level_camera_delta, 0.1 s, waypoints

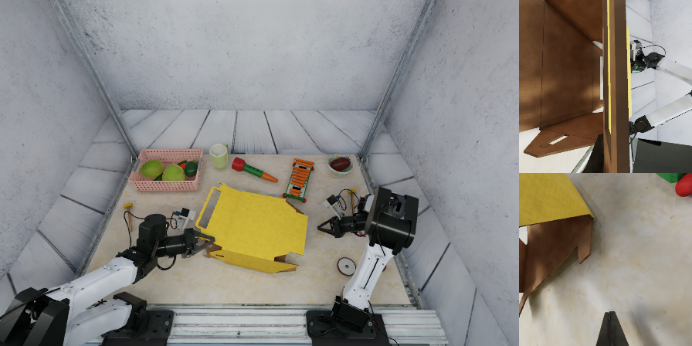R 242 846 466, -80 57 18, 54 56 63, 0. L -152 734 359, 89 34 31, 39 -92 -11, 2. Camera 875, 0 75 66, 100 -1 0

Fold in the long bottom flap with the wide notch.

R488501504478518508500 L500500500500500500498
